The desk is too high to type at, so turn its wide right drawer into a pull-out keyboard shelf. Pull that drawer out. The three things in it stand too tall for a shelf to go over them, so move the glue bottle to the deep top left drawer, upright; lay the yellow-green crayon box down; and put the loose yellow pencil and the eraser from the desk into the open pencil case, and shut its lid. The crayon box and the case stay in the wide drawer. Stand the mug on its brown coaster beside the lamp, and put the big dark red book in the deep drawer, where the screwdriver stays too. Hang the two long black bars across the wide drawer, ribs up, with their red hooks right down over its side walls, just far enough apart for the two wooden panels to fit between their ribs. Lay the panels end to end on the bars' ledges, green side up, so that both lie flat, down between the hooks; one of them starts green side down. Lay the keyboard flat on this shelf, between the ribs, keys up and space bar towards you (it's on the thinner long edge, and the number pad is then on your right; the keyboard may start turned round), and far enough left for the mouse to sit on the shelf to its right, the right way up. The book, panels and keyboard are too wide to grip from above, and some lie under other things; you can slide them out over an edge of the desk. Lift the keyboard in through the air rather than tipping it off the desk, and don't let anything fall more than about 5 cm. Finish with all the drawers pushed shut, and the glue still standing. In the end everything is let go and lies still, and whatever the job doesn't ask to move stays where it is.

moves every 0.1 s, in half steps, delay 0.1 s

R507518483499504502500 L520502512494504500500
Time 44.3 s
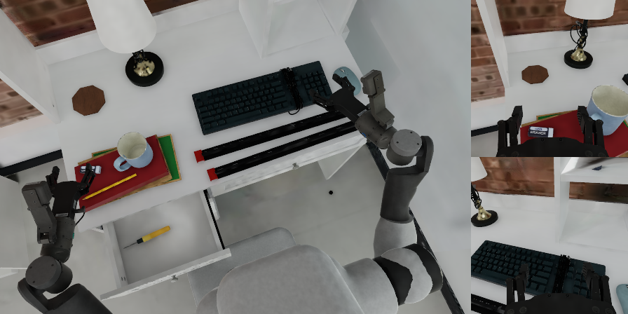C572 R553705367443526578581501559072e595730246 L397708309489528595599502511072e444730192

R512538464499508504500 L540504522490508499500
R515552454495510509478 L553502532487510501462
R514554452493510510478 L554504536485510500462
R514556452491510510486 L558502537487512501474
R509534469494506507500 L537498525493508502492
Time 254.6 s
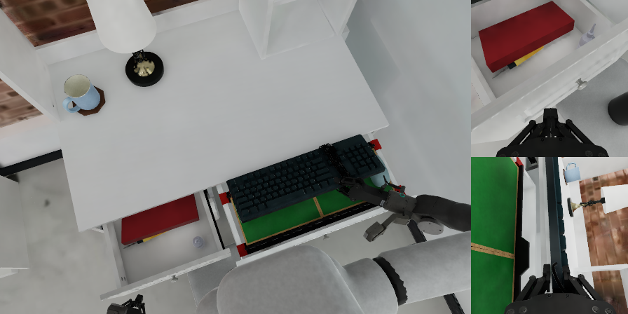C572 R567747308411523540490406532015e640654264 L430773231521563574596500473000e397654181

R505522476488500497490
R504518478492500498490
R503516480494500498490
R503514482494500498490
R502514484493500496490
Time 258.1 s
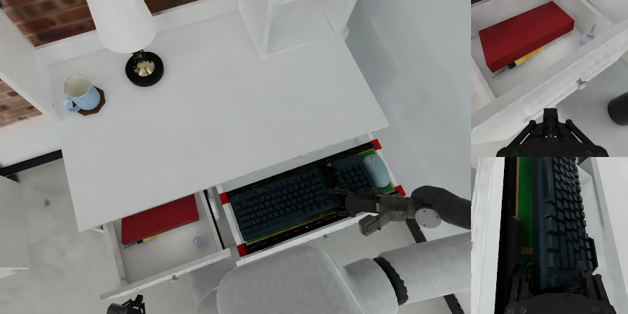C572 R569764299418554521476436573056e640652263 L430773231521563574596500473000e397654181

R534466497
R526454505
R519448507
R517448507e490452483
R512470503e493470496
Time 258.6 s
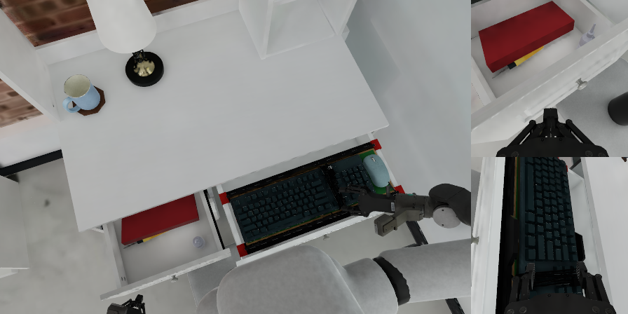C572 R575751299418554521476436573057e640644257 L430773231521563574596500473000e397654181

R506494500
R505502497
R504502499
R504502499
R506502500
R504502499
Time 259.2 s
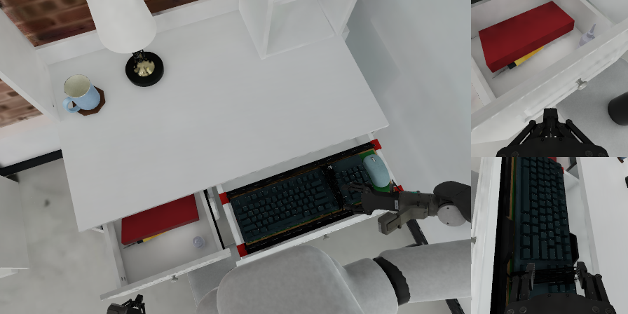C572 R575750299419554521476436573057e639641257 L430773231521563574596500473000e397654181

R504502499
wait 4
R515504498495512503500
R529506494488524507500
R539506488483530508460
R545506488482530505460
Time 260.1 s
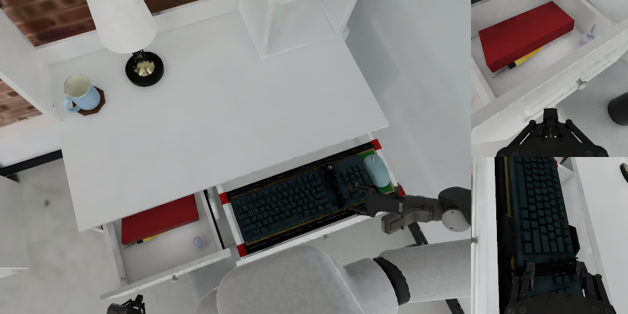C572 R579751299420553527487440579051e639640257 L430773231521563574596500473000e397654181

R549506487478528504460
R551504487476526506474
R555506482474524505489
R557508481474522505500
R558510479474522505500
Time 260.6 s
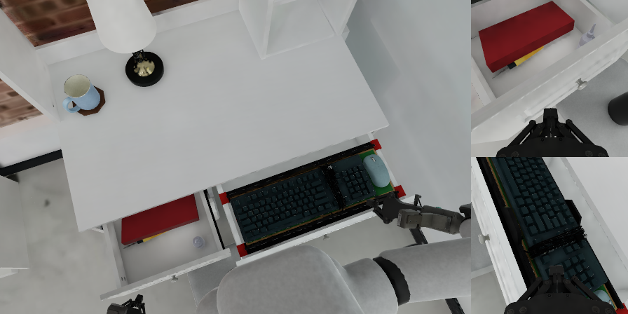C572 R592752296425555535511458590000e637638258 L430773231521563574596500473000e397654181

R557512474472520505500e493502531
R552518469471520508500e496512536
R550522468473520509500
R543530464474522509500
R540534461474522509500
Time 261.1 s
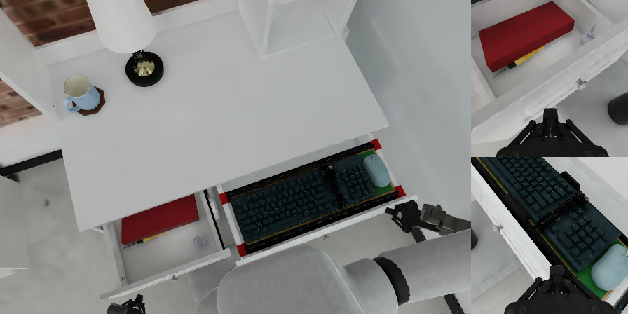C572 R606755290428559536532482593000e637640264 L430773231521563574596500473000e397654181

R527546462476524510500
R517548476485524510500
R505536481490516507500
R501530498496510501500
R493530509497508497500
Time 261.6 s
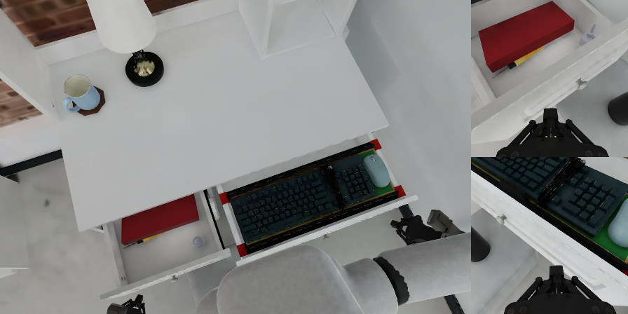C572 R612766283431560540550499587000e640649262 L430773231521563574596500473000e397654181

R491528510497506495500e504510495
R492522508497504495500e502506492
R493516509
R494512507499504498500
R495514505
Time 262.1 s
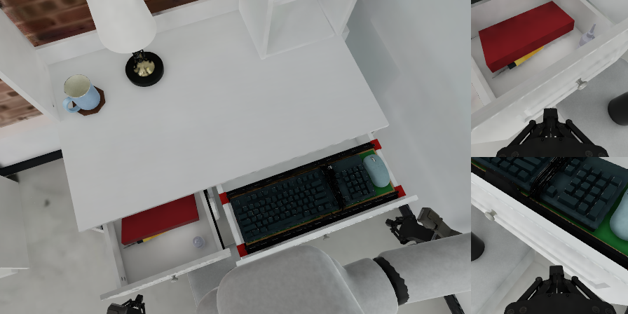C572 R611771285435564541553499585000e640652262 L430773231521563574596500473000e397654181

R493512504500504500500
R495516505499504498500
R495512503
R493504502
R495502503
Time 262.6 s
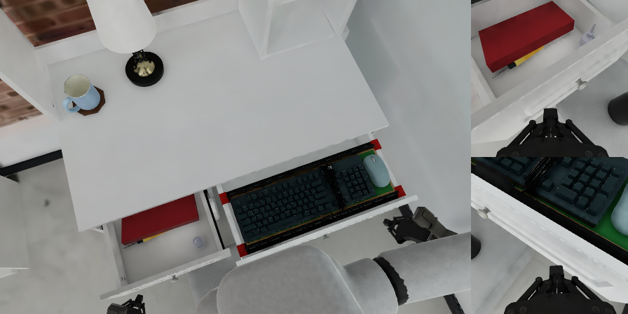C572 R611774286437565542555499583000e640653262 L430773231521563574596500473000e397654181

R495502503
R495500503
R497500503
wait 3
R495500511 L495500509
R492500521 L493500519
R485498537 L485500537
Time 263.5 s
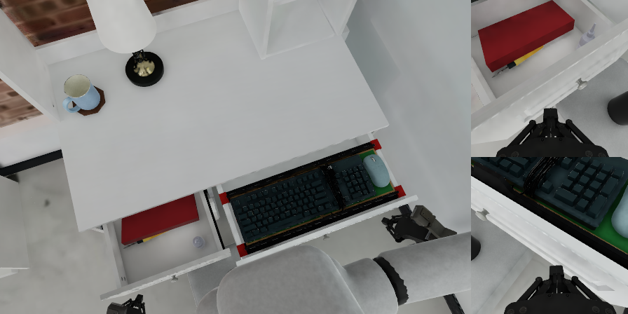C572 R610774287437565542555499583000e640653262 L430773232521564574596500473000e397654181

R485498548 L482498551
R478496564 L478496564
R473494580 L472492577
R478492562 L479492561
R479492559 L479492559
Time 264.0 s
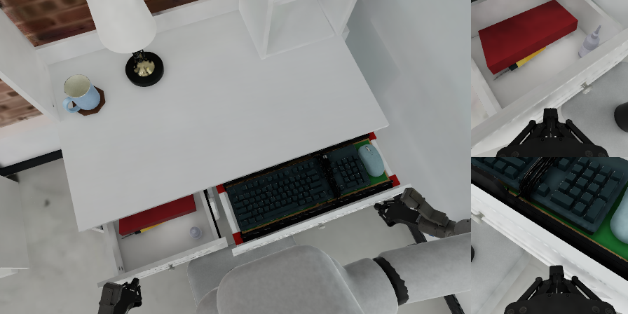C572 R605775300437566542555499583000e640653262 L425774244521565573596499473000e397654181

R476498562 L478496564
R477496560 L476494564
R475492568 L473492567
R476494570 L472496569
R479494561 L474492563
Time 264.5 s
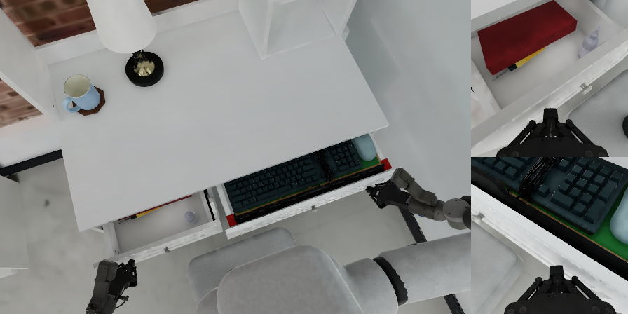C572 R599775314437566541555500584000e640655263 L420774259521565573596499473000e397658181

R477492566 L474492563
R477496568 L475496566
R478496562 L477492560
R477494566 L478492556
R477496568 L479496554
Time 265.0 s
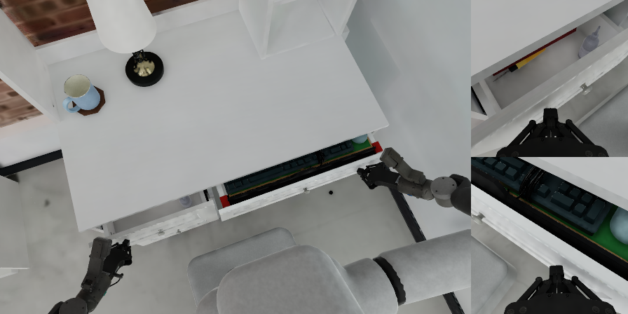C572 R594775328437566542555500583000e640659266 L416774271521564574596499473000e396662182

R482494555 L481492547
R482492557 L482492543
R482498557 L482496543
R479494559 L482494541
R480490555 L484492533
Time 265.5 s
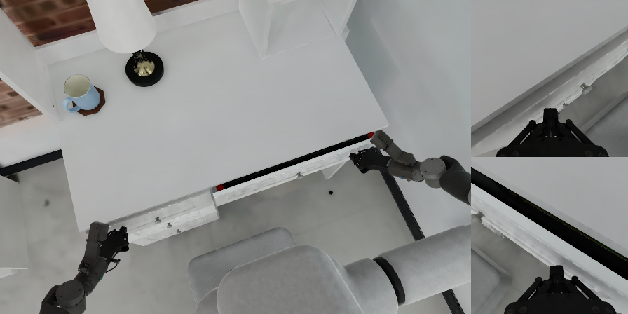C572 R589775342437566542555500584000e638664271 L412774282521564574596499473000e396667184

R487494540 L490494520
R491496531 L493494510
R495496517 L496494507
R499496510 L496494507
R500496506 L502486486
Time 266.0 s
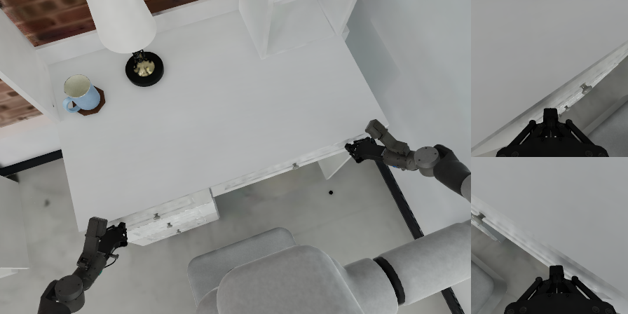C572 R587774348437566542555499584000e638666273 L411774283521564574596499473000e396666184

R500496506 L509478467
R507490490 L517466453498500501540
R513484470 L520454450496500499540
R513488468 L514462465498500499540
R513472460498500499540 L513450470500500500540
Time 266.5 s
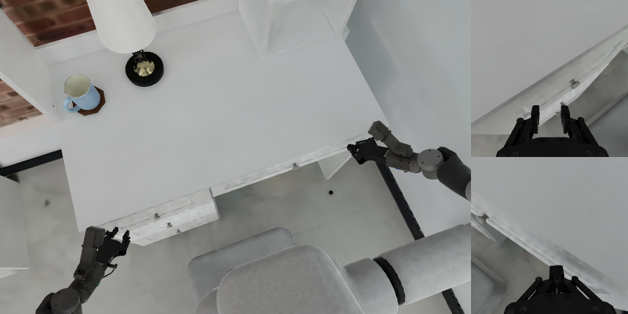C572 R588772346437565543555498583000e639664270 L413765276520564574596500474035e397657181

R517446453500500500540 L514426471500502500531
R516448465500500500540 L508452479498502499517e514440496
R505462481498500499540 L504484495500500500505e502476507
R501472488500500500531e499472489 L504504495
R503478490500500500518e497476495 L504502495
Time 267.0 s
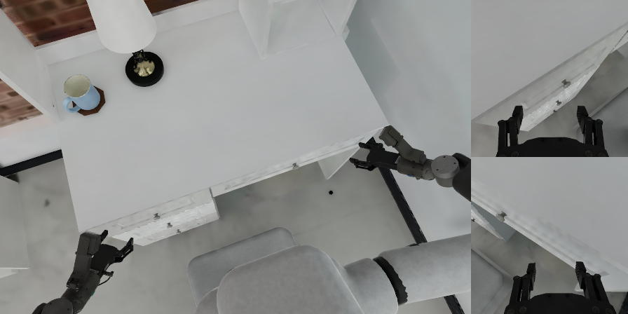C572 R591762338437565543556499583060e641655262 L415755272520564575596500473071e400646179

R503486488498498499506
R504486493
R504488493
R504488493
R502488492
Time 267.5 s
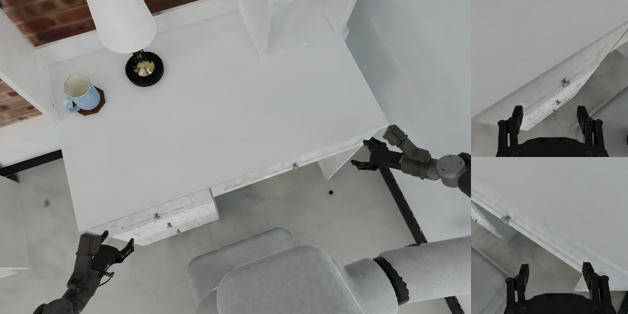C572 R591757337437565543555499583072e641651260 L415755271520564574596500473071e400646179

R504490495
R501496496
hold
hold
hold
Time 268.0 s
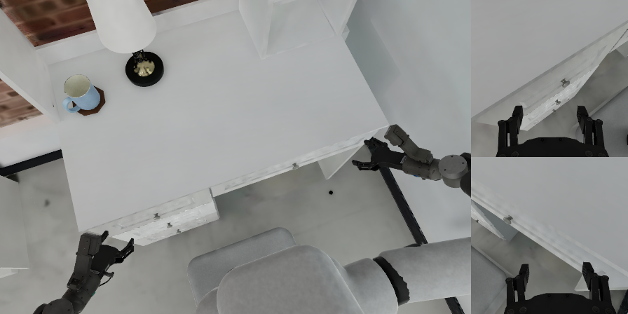C572 R591756336437565542555499584072e641650259 L415755271520564574596500473071e400645179

hold
hold
hold
hold
hold
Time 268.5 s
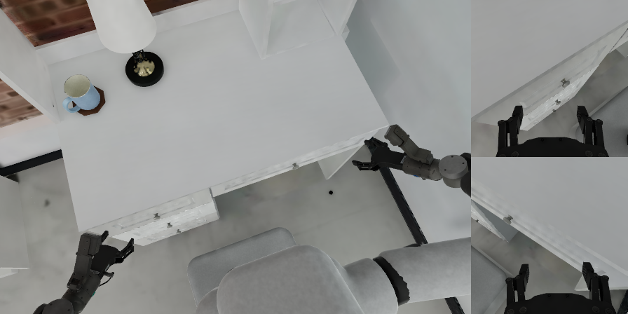C572 R592756336437565542555499583072e641650259 L415755271520564574596500473071e400645179

hold
hold
hold
hold
hold
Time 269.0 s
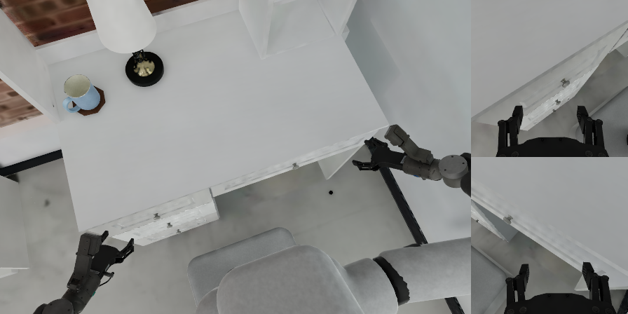C572 R592756336437565542555499583072e641650259 L415755271520564574596500473071e400645179

done
